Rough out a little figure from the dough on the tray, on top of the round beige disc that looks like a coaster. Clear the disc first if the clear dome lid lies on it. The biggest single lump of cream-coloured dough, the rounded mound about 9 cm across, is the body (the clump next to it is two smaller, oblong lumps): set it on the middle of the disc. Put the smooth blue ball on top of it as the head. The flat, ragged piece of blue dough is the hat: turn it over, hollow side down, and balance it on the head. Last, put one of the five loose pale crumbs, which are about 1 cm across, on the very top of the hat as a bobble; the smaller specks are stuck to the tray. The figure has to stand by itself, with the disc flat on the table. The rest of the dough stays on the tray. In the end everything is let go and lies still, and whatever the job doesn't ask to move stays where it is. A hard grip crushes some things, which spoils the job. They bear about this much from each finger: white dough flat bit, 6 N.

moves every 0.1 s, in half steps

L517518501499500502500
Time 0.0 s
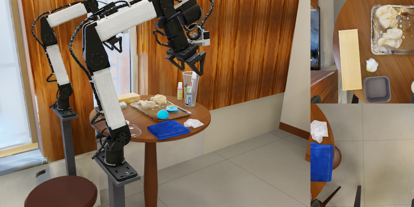C519 R529555491541587527554501416094 L448557620540588524553500415094

L534534502497498505500
L569570506494496508500
L598596508493494511500
L617610506492494509500
L623608507492494507500
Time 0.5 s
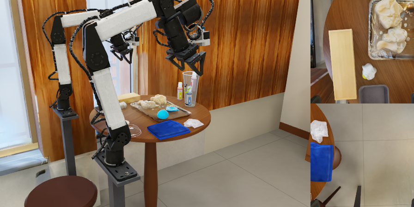C519 R529555491541587527554501416094 L459571621531593521554501416094

L623604507493492504500
L623600505493492504500
L626598503492492502500
L631588504494492500500
L626584503494492500500
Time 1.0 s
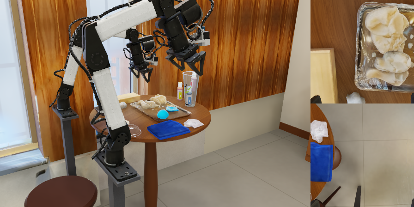C519 R529555491541587527554501416094 L483598624519597517558503418094

L621586501492492500500
L595572496492494502500
L572556495492496502500
L539526490494496502500
L520504490
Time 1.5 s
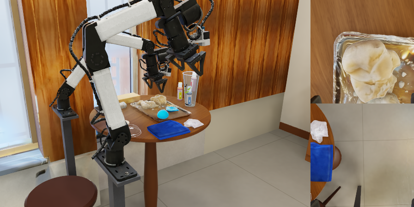C519 R529555491541587527554501416094 L499611625517597515560501420094

L505498488
L500500487
L498504486
L498504486
L497504489
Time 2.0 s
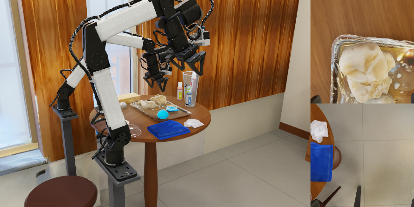C519 R529555491541587527554501416094 L501610624519597514561500421094

L496506493
L495506497
L496504501
hold
hold
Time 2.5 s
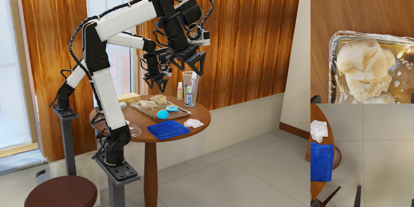C519 R529555491541587527554501416094 L500611624517598513561501421094

hold
L504514499500502500500
L505530496497502503500
L509558495495504506500
L508582493494504508500
L509586495495504506500
L510580497
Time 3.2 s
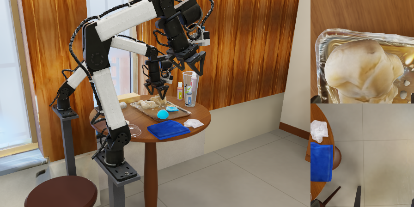C519 R529555491541587527554501416094 L500620623512599511560501420094

L508560498
L508544500
L509528502
L506520500
L504516501
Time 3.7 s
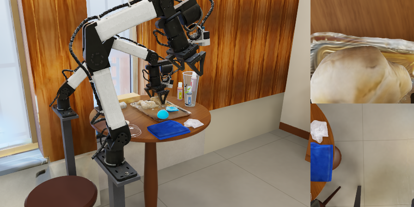C519 R529555491541587527554501416094 L501627623512599510560501420094

L502518499
L500516500
L500518500
L500514500
L500510500
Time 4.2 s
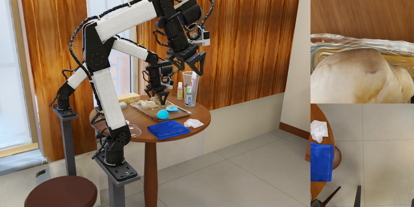C519 R529555491541587527554501416094 L501628623512599510560500420094

L500506500
hold
hold
hold
hold
hold
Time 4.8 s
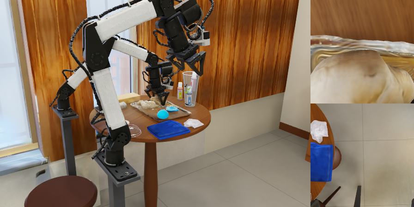C519 R529555491541587527554501416094 L501629623513599510559501420094

L500500500500500500476
L498500501500500500476
L498500501500500500487
L498498501500498500491
L498502501501498502493
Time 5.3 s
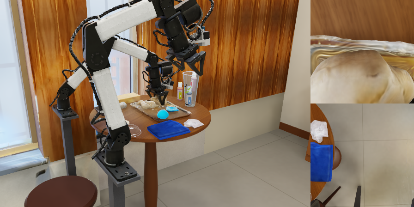C519 R529555491541587527554501416094 L501629622513599509559500419077

L498502501501498502494
L498502499501500502494
L498502499501500502504
L498492499
L498484499
L498458499
L502434499
L490406488
L478390477
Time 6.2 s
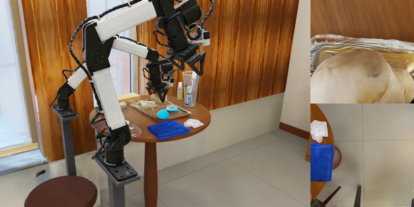C519 R529555491541587527554501416094 L501624622512599509559500419076

L445402450501514498500
L427398430502526493500
L409402413501548489500
L413416405501566483500
L409440398499582484500
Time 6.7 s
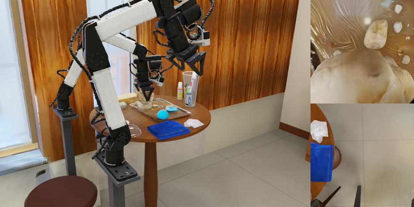C519 R529555491541587527554501416094 L481617607506600506537503407076

L410454396499590482500
L413458391498596480500
L412458389496598478500
L411458387496598478500
L409462387494598479500
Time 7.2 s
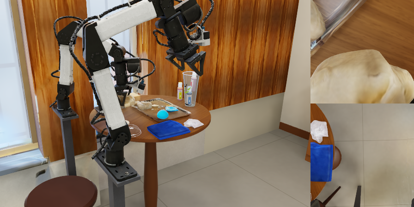C519 R529555491541587527554501416094 L457617584508600498477500403076

L425466406492582481500
L441470424493568483500
L475470458493540485500
L496472478494522487500
L508472491494508487500
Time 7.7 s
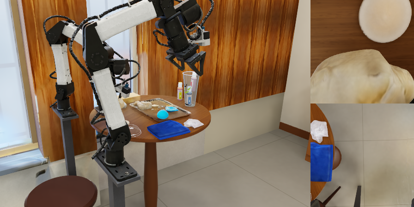C519 R529555491541587527554501416094 L446616573508599493445499416076

L508472493494504487500
L508472493494502487500
L508472493494500487500
L509474495495500489500
L505484496496500493500
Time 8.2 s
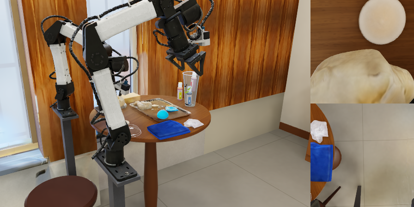C519 R529555491541587527554501416094 L447613573512599491444500417076

L503494497
L504498499
hold
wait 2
L509506489
L516514476
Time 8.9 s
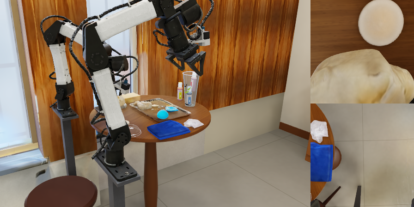C519 R529555491541587527554501416094 L448613572514599490444500417076

L530528453
L543544435
L552550430
L560546430501494498500
L552540451501492496500
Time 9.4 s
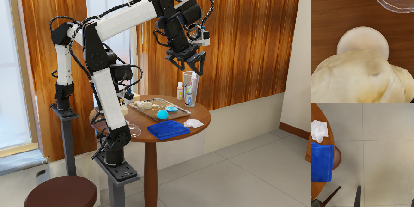C519 R529555491541587527554501416094 L453621560511599489441498419075

L543542468503492495500
L529540487503490495500
L521538494503492497500
L514532498504494499500
L505532503506496500500
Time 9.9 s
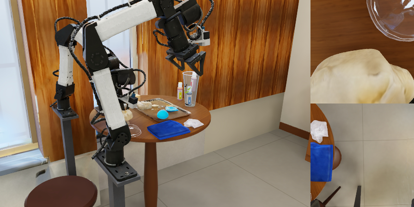C519 R529555491541587527554501416094 L458625557515598487442498418075

L500532506507496504500
L496530507507496504500
L494528508508496506500
L494526508508496506500
L494526508508496506500
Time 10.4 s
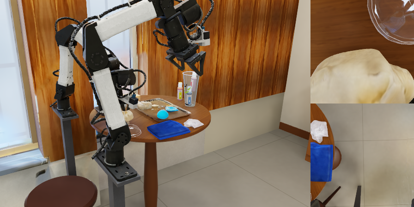C519 R529555491541587527554501416094 L458626557515598487442498418075

L492526509508496506500
L494520506507496504500
L495512506505496503500
L499504502
hold
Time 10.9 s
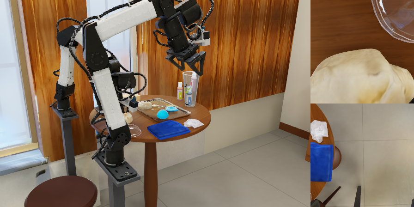C519 R529555491541587527554501416094 L457629557513599490444499417075

hold
hold
hold
L500500500500502500519
L500500500500502500519
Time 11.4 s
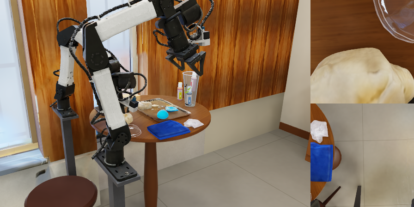C519 R529555491541587527554501416094 L457629557513599490444499417087

L500500500500502500512
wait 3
L498490501
L496480501
L496456501
L496434501
L512410505499498496496
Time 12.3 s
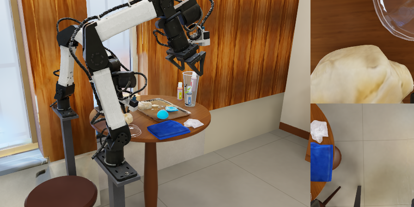C519 R529555491541587527554501416094 L457628558512599491444499417093

L523394508496494493500
L565410522495484489491
L599434537495472489493
L628458551495464489489
L640484554495460491492
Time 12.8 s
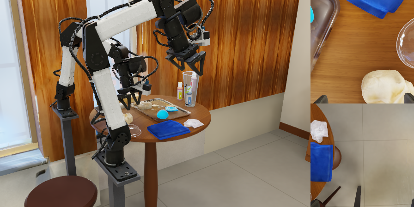C519 R529555491541587527554501416094 L476613561523597489455501411078

L640496549495460491490
L642490549495458489494
L623484540495462489500
L597484537495468491500
L550490527497478497500
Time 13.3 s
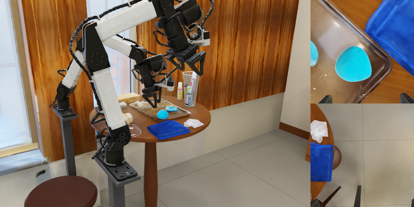C519 R529555491541587527554501416094 L501613568532594492475500403071

L520494517498486501500
L502496512499492502500
L501494510501494502500
L503494510
L505494509
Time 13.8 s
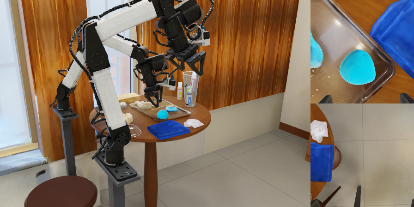C519 R529555491541587527554501416094 L502612569532594492478500402071

L505496509
L502500506
L499504504
hold
hold
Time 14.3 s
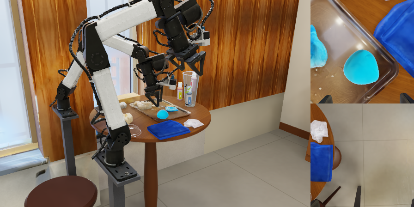C519 R529555491541587527554501416094 L502612570532595493480500402071

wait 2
L506510500
L511522501
L520542502499498498500
L530558501
L530562501
L525562501
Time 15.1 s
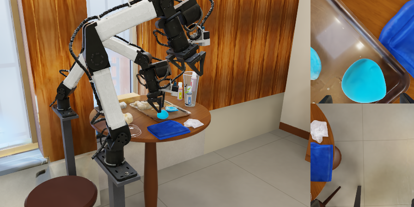C519 R529555491541587527554501416094 L505621571530595494480500402071

L516550499
L510540499
L506528500
L504518499
L502516499
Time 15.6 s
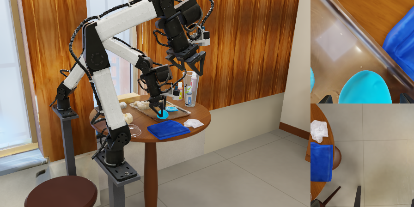C519 R529555491541587527554501416094 L507625570532595493480500402071

L500516500
L498516501
L498516501
L498514501
L500508500
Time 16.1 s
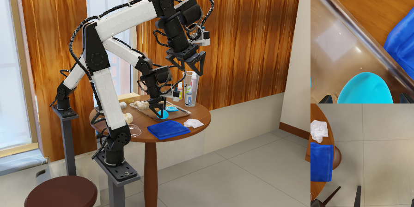C519 R529555491541587527554501416094 L507627570532594493480500402071

hold
hold
hold
hold
hold
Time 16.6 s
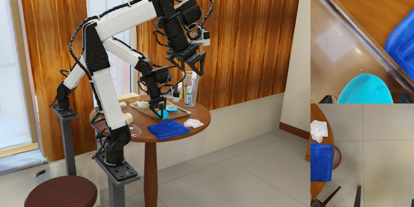C519 R529555491541587527554501416094 L507627570533594493480500402071

L498500501501500502476
L498500501501500502476
L498500501501500502488
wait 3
L498484501
L498470501
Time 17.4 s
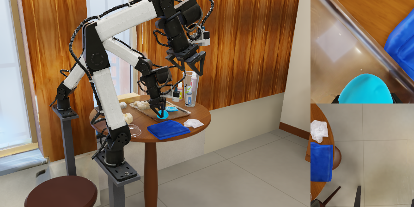C519 R529555491541587527554501416094 L507627570533594493480500402048

L489440499
L484412494
L452390487
L423370480498502492500
L389368473497508489500
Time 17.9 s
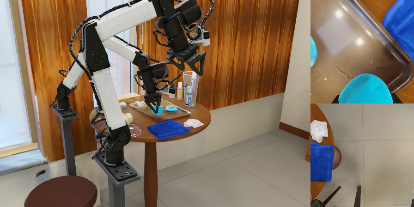C519 R529555491541587527554501416094 L498619571527596495481500402048

L369384462496516487500
L357418456497526489500
L356446458498530492500
L360458459497532490500
L366458457496536487500
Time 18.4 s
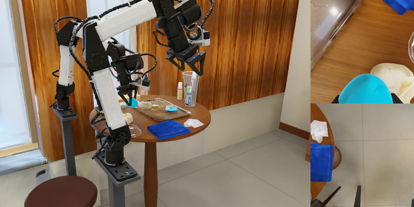C519 R529555491541587527554501416094 L471611566525597492470500405048

L392456462493532485500
L419458468493528485500
L460466479494518487500
L478476484495512491500
L490478488493508492500
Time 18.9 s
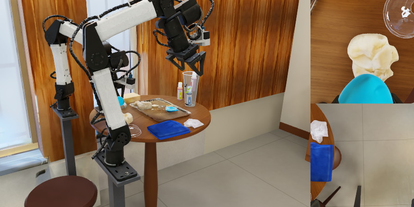C519 R529555491541587527554501416094 L456608562527596489458501409048

L492478488493508492500
L492478488495508491500
L494476487493508492500
L497478489493508492500
L498486492496506495500
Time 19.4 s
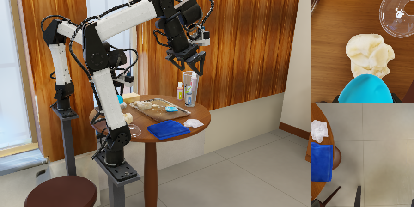C519 R529555491541587527554501416094 L455605561529595486456501410048

L498494494
L501500496
hold
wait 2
L512512492500502500500
L523524487500504500500
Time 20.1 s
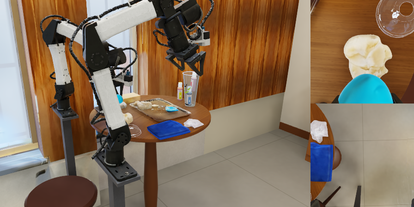C519 R529555491541587527554501416094 L455605561529594485454500411048

L533544479500506500500
L539560478501508502500
L532558482500506500500
L523550487
L514536492
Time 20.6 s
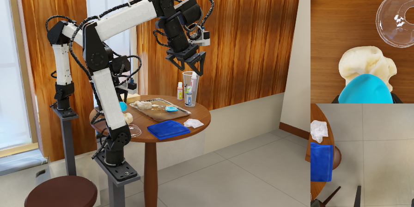C519 R529555491541587527554501416094 L459613558529594484451500413048

L511526495
L509520495
L505518496
L503518497
L501518498
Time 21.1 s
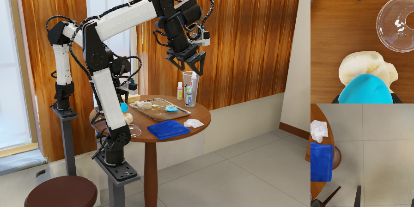C519 R529555491541587527554501416094 L461614557531594483451501413048

L499518498
L500516500
L500508500
hold
hold
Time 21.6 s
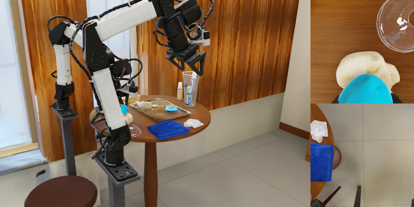C519 R529555491541587527554501416094 L461616557529594484451500413048

hold
R499514525500490500500 L500500500500500500520
R496528549500482500500 L500500500500500500520
R495556593502464499500 L500500500500500500511
R493570623503454497500
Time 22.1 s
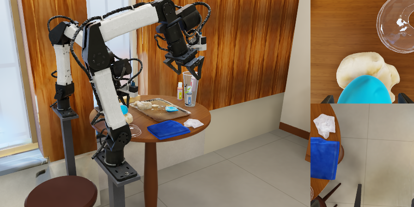C519 R527562499535589530563502423094 L461616557529594484451500413067

R497576643505446494494 L497494503
R503574654508444493494 L495488504
R508576658508442493495 L491468505
R507578661510440493500 L486446508
R501576663510438493500 L489422512494492500500
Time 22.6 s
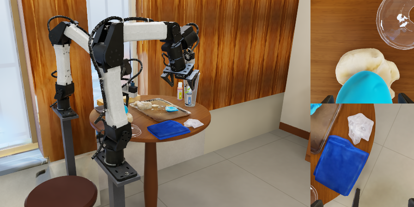C519 R524580527520589540587503450087 L459615558527595485451500413067

R497576662513438494500 L499400511488484493500
R495576662513436494500 L529410514469458486500
R493576663513436496500 L552432520453436483500
R492570666513434496494 L573448528440418481505
R493558671517434493494 L585450524430412475505
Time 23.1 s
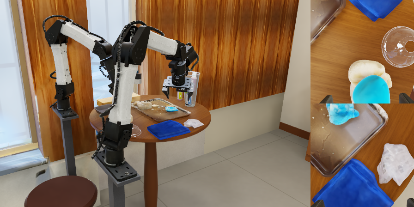C519 R522600555502590544599505486083 L466606561540589476477485404070

R491554670519434492495 L587440526421414474505
R487558663517434495500 L592426528413414468500
R484550634514442498500 L593408537408418465500
R481542604511452501500 L588398542403420463500
R482520558507468502500 L580384549400428461505
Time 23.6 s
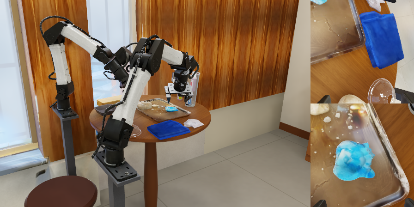C519 R522612582489586549598502519080 L479601569565569467522442422075

R481506527503478503500 L569374556397432458505
R479502506500486506500 L555362563393440457506
R480504502500490506500 L543352566390446454500
R482508501498492507500 L528358558403460456500
R482508501498492507500 L515366548418472458500
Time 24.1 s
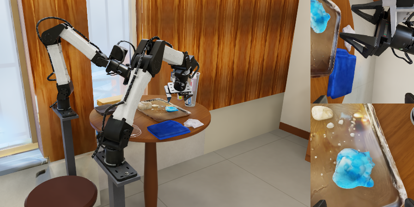C519 R522612584487586550597500524080 L487589582587536466530407479081

R484508501498494507500 L508390525445486464500
R488506502497496505500 L503412511469492472500
R492506500 L501430504483496478500
R496502501 L497444505490498482500
L498450507495498483500
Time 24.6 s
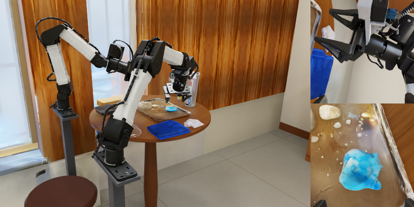C519 R520613584484586549596504526080 L488582583591524465524403497081

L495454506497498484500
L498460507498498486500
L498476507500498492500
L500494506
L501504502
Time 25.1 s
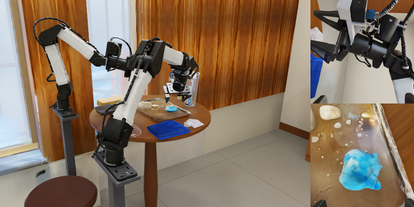C519 R520613584484586549596503526080 L487576584593517466517401498081

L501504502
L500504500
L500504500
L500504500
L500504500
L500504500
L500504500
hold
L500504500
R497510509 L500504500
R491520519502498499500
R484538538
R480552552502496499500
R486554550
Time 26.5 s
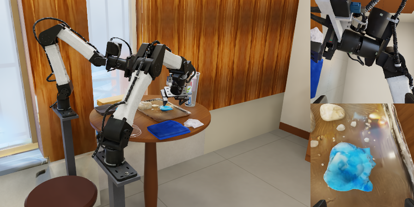C519 R516620588481587546595506530080 L487576584593517466517401498081

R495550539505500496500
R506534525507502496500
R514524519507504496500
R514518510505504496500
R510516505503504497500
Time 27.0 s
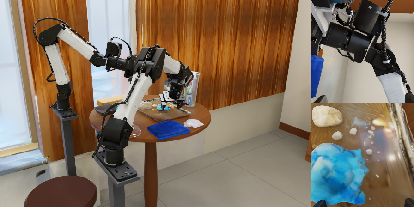C519 R515625592481586547595504531080 L487576584592517466517402498081

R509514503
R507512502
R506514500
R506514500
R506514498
